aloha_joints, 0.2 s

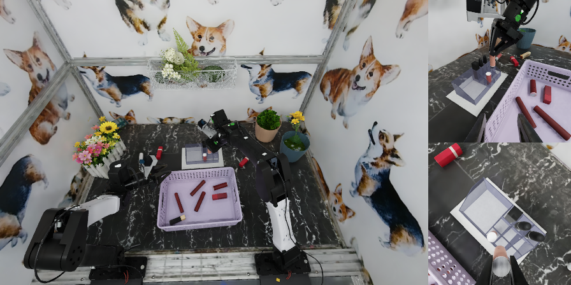R joints 24 123 110 -46 -13 -19, 475 -40 140, 36 41 -84, 75 -66 -1, 18. L joints -5 81 27 35 53 13, 329 143 167, 52 -83 -19, -85 -53 2, 35. Camera -129 -44 889, 64 -2 -77, -3 -100 0
[-0.082, 1.405, 0.478, 0.613, 0.918, 0.228, 0.38, 0.416, 2.143, 1.923, -0.799, -0.220, -0.324, 0.19]

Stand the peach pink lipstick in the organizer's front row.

[-0.082, 1.405, 0.478, 0.613, 0.918, 0.228, 0.38, 0.410, 2.148, 1.876, -0.752, -0.206, -0.342, 0.04]
